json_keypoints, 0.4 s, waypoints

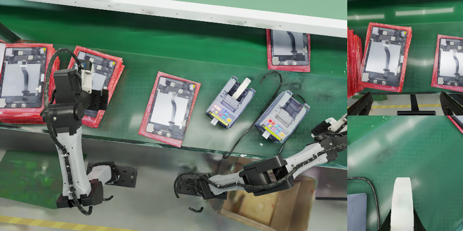R 286 -638 108, 51 -39 -77, -62 -78 -2, 20. L 272 231 306, 47 1 -88, -2 -100 -2, 93. Camera 74 -61 1219, 17 2 -99, 12 -99 0
{"right": {"points": [224.8, -591.2, 200.2, 298.2, -622.2, 108.3, 273.6, -653.2, 107.6]}, "left": {"points": [215.7, 229.9, 411.6, 271.2, 174.7, 304.4, 273.3, 287.9, 307.0]}}

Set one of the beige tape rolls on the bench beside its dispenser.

{"right": {"points": [223.9, -587.1, 189.0, 293.9, -626.3, 99.2, 281.9, -642.3, 99.1]}, "left": {"points": [215.7, 229.9, 411.6, 271.3, 174.7, 304.5, 273.3, 287.9, 307.1]}}
